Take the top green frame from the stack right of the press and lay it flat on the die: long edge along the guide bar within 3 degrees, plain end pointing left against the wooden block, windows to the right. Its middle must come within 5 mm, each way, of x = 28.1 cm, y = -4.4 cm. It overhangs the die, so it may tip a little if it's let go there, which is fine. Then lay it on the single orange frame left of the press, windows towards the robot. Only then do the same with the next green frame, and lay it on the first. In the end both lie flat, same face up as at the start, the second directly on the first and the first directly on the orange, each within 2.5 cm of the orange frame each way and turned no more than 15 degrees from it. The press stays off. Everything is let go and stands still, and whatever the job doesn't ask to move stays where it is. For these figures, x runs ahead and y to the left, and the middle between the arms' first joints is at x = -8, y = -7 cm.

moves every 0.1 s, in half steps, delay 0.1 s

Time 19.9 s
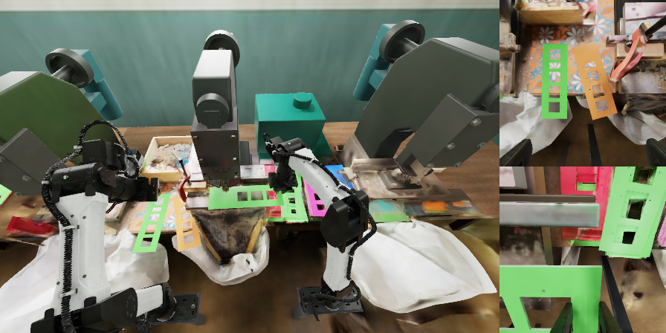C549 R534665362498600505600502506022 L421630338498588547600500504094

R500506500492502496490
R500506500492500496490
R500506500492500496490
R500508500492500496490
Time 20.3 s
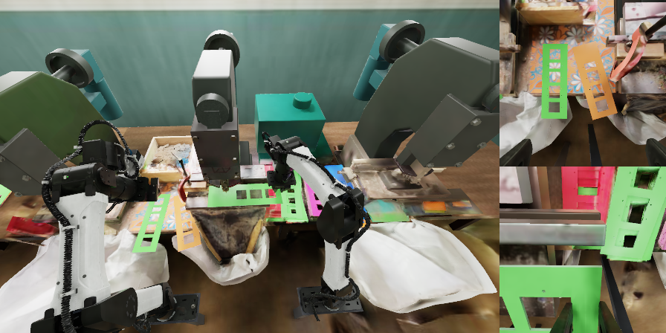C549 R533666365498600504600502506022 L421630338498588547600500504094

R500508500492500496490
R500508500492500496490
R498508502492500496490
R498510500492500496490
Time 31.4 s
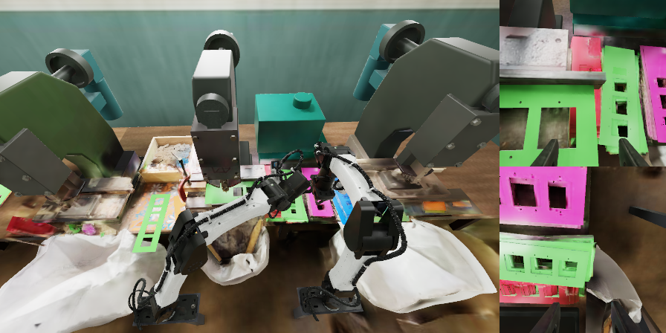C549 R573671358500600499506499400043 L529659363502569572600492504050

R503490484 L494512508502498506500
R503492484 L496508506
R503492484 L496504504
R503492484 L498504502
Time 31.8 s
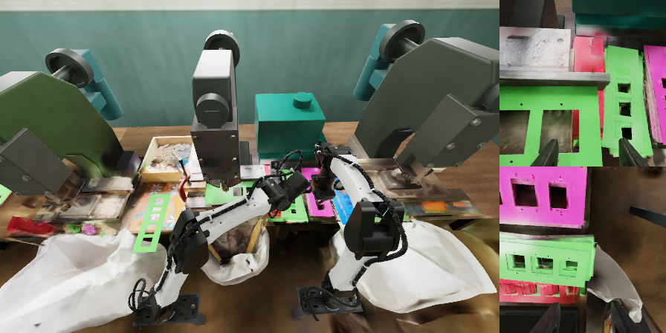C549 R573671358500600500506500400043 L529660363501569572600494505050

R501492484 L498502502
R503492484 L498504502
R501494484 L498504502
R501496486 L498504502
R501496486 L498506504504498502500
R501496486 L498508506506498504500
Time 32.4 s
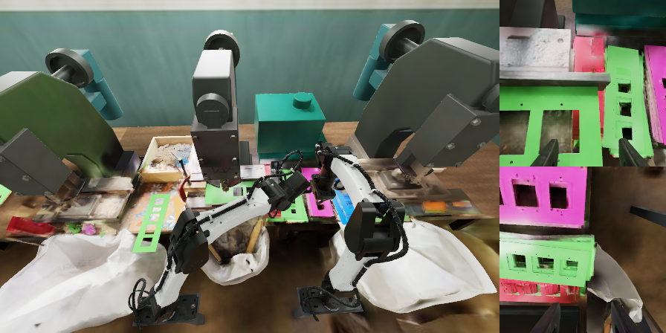C549 R573670358500600500505500400043 L529660364501569573600494505050

R501496486 L500514508510498505500
R501496486 L502518508514500505500
R501496486 L503520510516500505500
R501496486 L507512510520500505500
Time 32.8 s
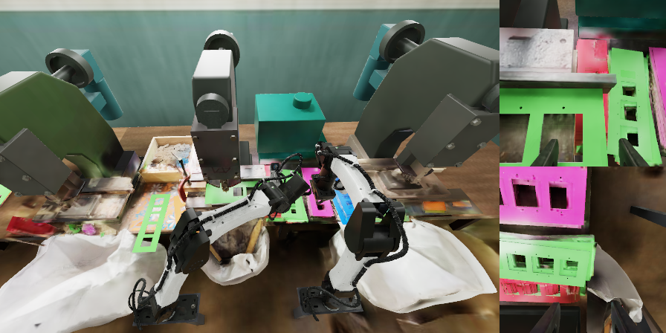C549 R573670358500600500505500400044 L528663365498566575600497505050

R501496486 L512500509518500501500
R501496488 L512500509516500501500
R500498492 L512502503510500501500
R500500494 L512508499506502502500
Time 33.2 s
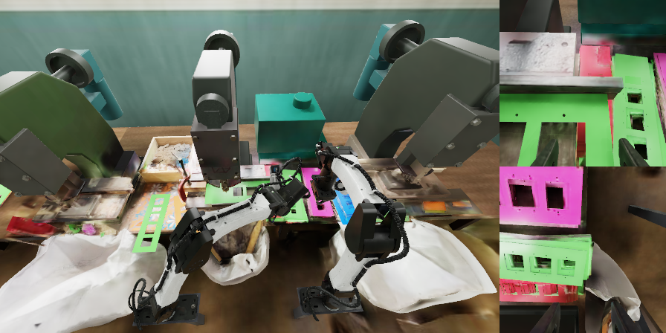C549 R573670356500600499505499400044 L527665367496561579600499506050

L510514497
L510518493500502504500
L508518492
L508514492
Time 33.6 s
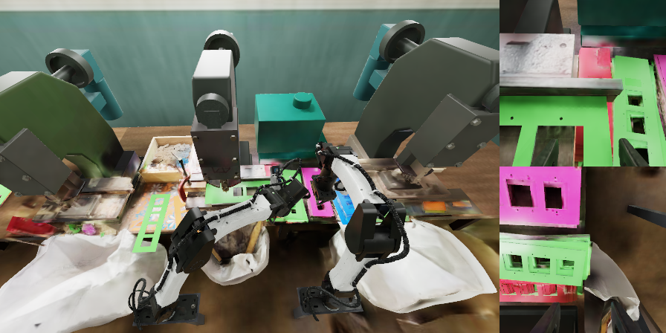C549 R573670356500600499505499400044 L528667368495560580600499506050

L508508492
L509504490
L509506490
L508506492
L508504492
L509506490
L509504490
L509504490
L509504490
L509504490
L509504490
L506506492
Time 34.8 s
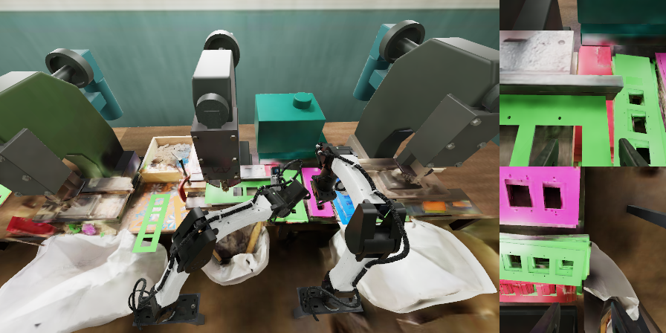C549 R573670356500600498505498400044 L528668367495560580600500506050

L502504496
L500504500
hold
L498502500500500502460
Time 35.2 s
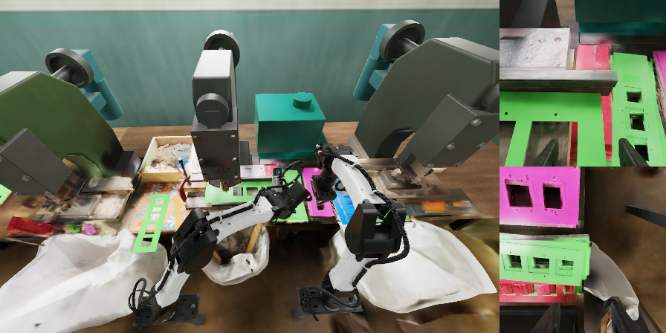C549 R573670356500600498505498400044 L529668367496560580600500505050

L498502500500500502460
L498500500500500500469
L492500504500498502479
L492500504500498502479
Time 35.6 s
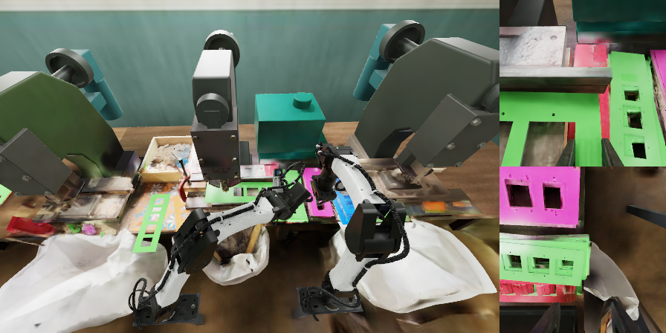C549 R573670356500600498505498400044 L530668366497560580600500504022

L492500504500498502479
L492500502
L492500502
L494500502
L494500502
L494500502
L494500502
L494500502
L494500502
L496500502
L496500502
L496500500
L496500500
L496500500
L496500500
hold
L496500500
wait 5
L498496500
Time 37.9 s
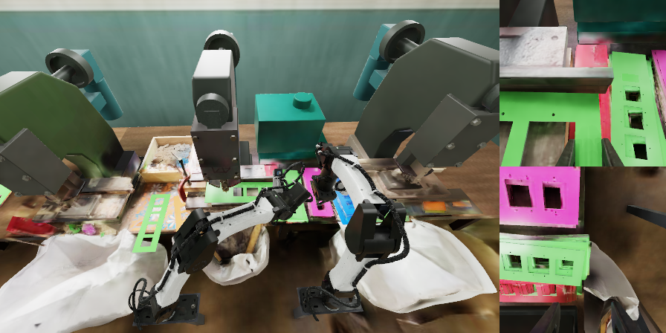C549 R573670356500600498505498400044 L530668366496560580600500505022

L498492500
L500482500
L504472502502500498490
L506462496504500494490
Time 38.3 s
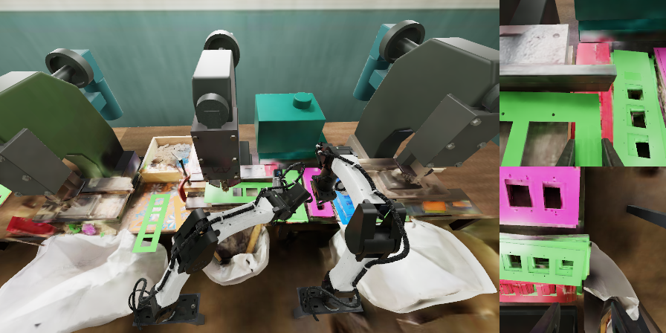C549 R573670356500600498505498400044 L529669366495561579600502505022

L511454491504500492490
L512452473505500490490
L513450455505498488490
L512450431505498488490
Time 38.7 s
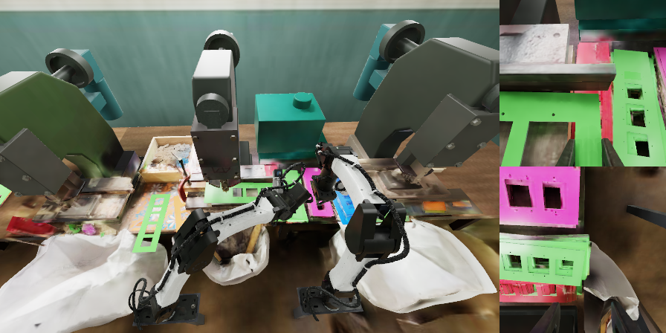C549 R573670356500600498505498400044 L529669365495561579600502505022

L511448412505498486490
L504448426505500484490
L494448424505498486490
L488450421505498486490
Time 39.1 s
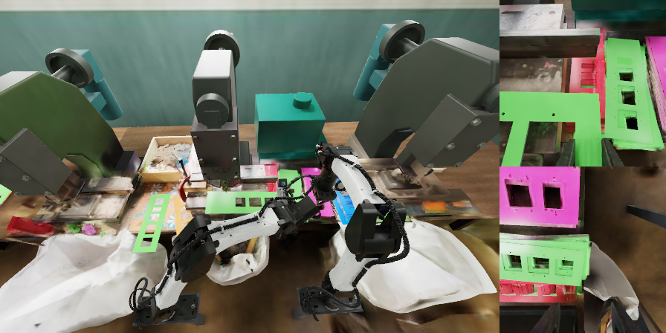C549 R573670356500600498505498400044 L533668353497561579600500504022

L487452419505496488490
L477454415503498488490
L465456414503500488490
L456458423503500490490
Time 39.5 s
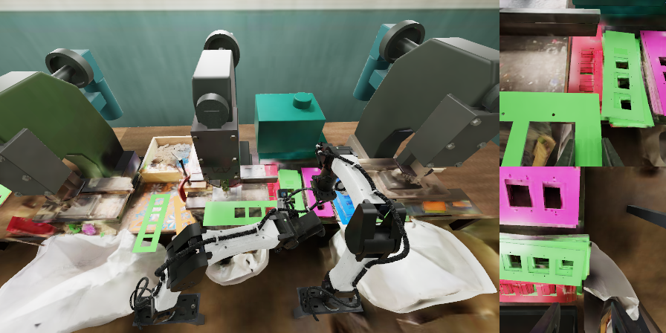C549 R573670356500600498505498400044 L531667341498562579600497504022

L439456438505500490490
L429458450505502490490
L422464458504504492490
L424460468507506490490
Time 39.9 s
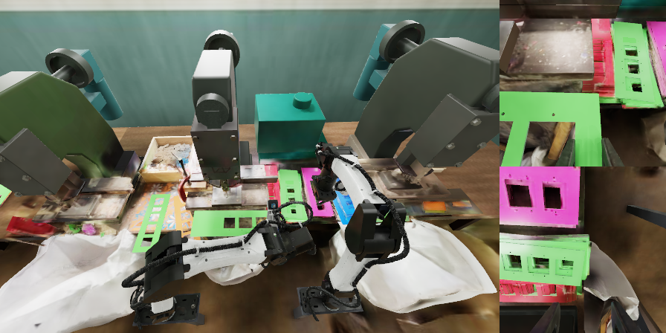C549 R573670356500600498505498400044 L521666331499562578600498503022

L427462476507510488490
L425464482507512488490
L455464489505512488490
L458466494505512488490
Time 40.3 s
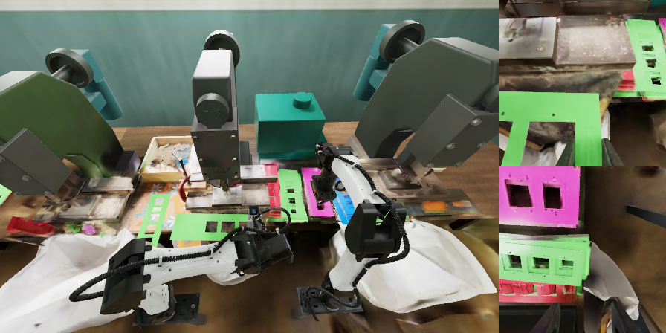C549 R573670356500600498505498400044 L506665326501562579600499500022

L450474497503514488490
L428482496500516492490
L452476497501514490490
L458474498503516488490
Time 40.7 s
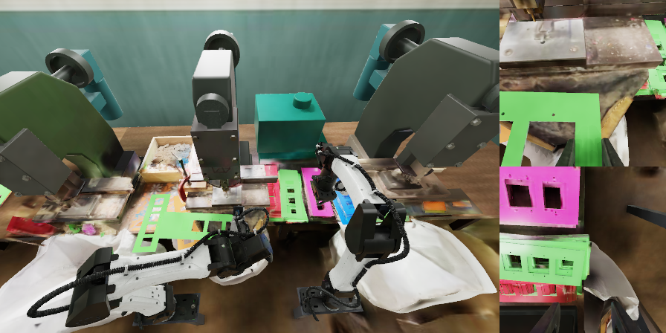C549 R573670356500600498505498400044 L494664326503561579600498497022

L454482495501518490490
L434488492500520492490
L458478496501518490490
L462478496503522490490
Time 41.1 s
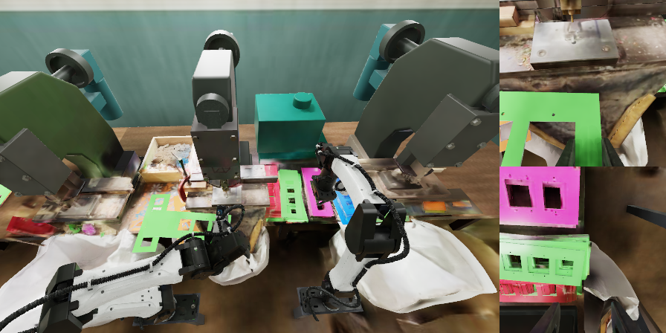C549 R573670356500600498505498400044 L482663325507561579600497494022

L458484496500526492490
L438488492500530492490
L466480492503526490490
L472480490502534492490
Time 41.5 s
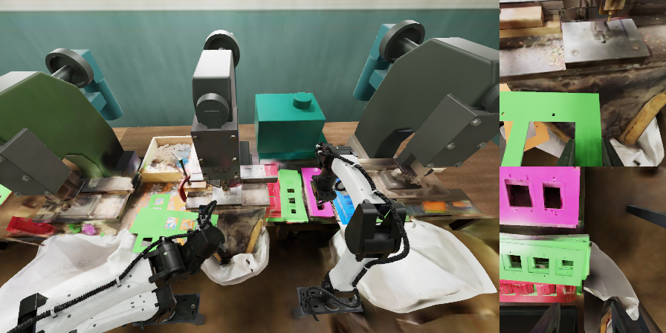C549 R573670356500600498505498400044 L470662325511561578599495490022

L469488490500542496490
L448496491500544498490
L449484485504554494490
L461486480504566496490
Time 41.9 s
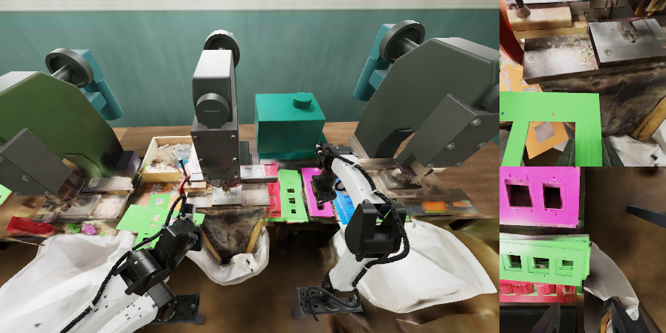C549 R573670356500600498505498400044 L456662326515562577599493486022

L477488479504574496490
L489486475508584496490
L499474478514592493490
L505456486523590491490
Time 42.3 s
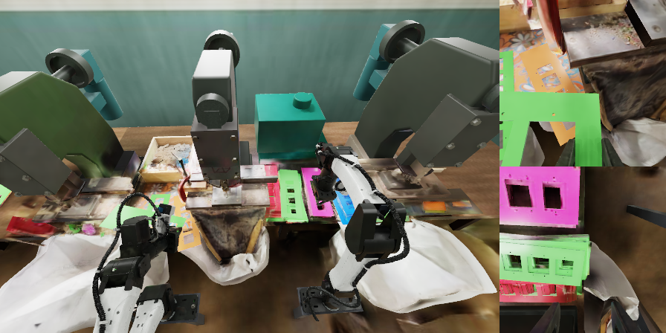C549 R573670356500600498505498400044 L439667324522570568597491477022

L500442496535592490490
L492442500541594492490
L486454503542590492490
L480464505542586492490
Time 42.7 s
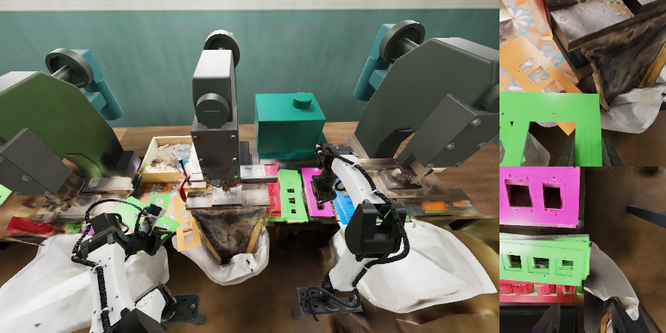C549 R573670356500600498505498400044 L431669323546571553584483449022

L484472505541582492490
L486474507539574492490
L493486510536550494490
L495504510530528496490
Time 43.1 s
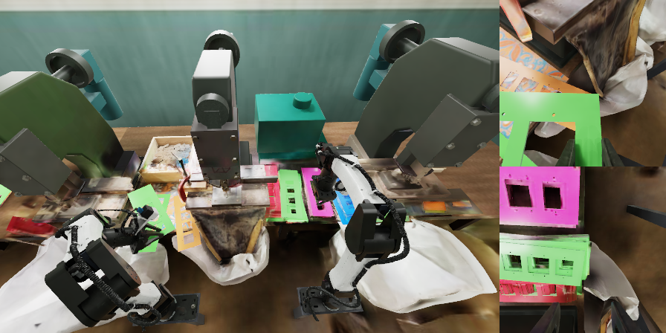C549 R573670356500600498505498400044 L425673323566566536559484421022

L509526511522516493490
L515546519520512493490
L519548521518508493490
L525552525518510495490
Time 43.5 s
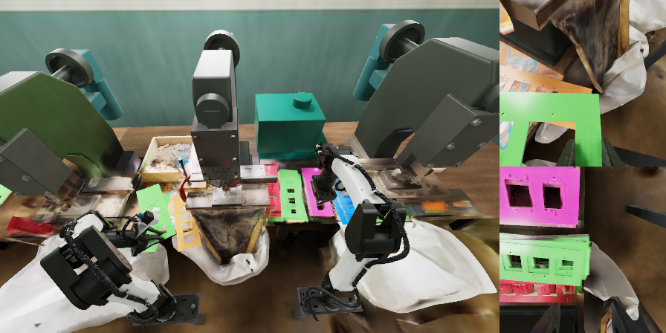C549 R573670356500600498505498400044 L424680322571564531550485415022

L528554528520512497490
L532562528518514495490
L536564528518516495490
L538560530520516495490
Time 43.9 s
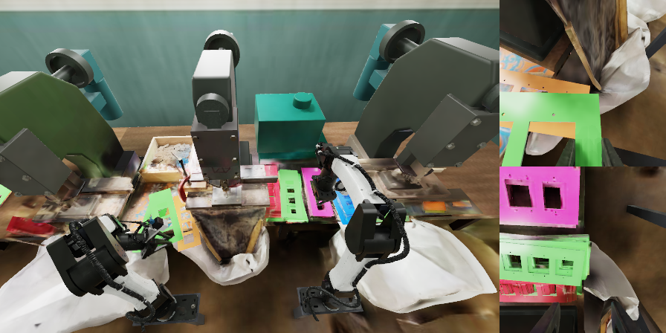C549 R573670356500600498505498400044 L428692323573564525543485411022

L536548530520514495490
L534536528520512495490
L532526528520508495490
L533518526518506493490
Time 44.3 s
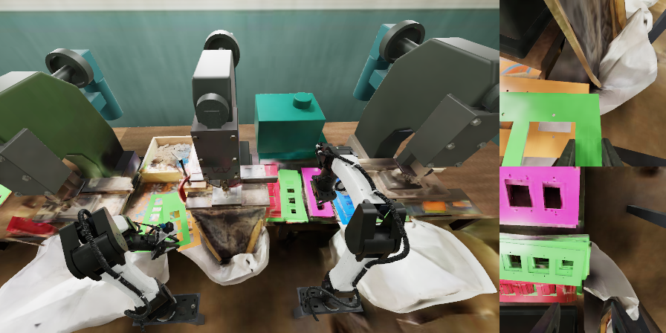C549 R573670356500600498505498400044 L433703324574564519534488407022

L531510522517502491490
L527504522513498489490
L525498519513496487490
L525496519511496487490
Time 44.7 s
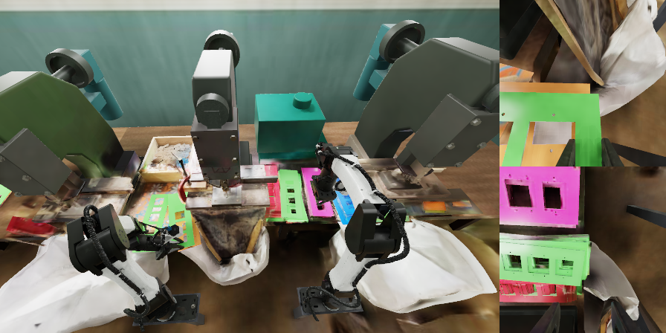C549 R573670356500600498505498400044 L435708325573566517530492405022

L527496520511496485490
L525490517509496484490
L523488517509494484490
L521486517509494482490
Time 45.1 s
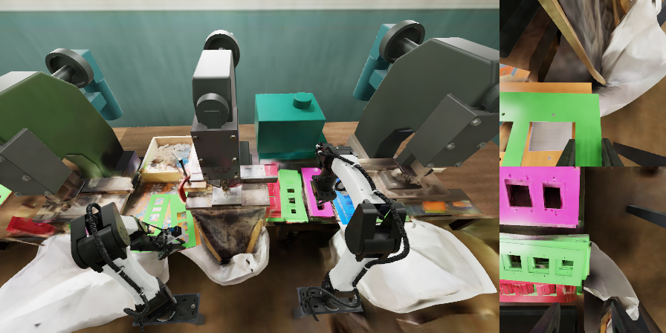C549 R573670356500600498505498400044 L436711325573567517529493405022

L521486515509494482490
L521484515509494482490
L521480515509494482490
L521476515509494482490
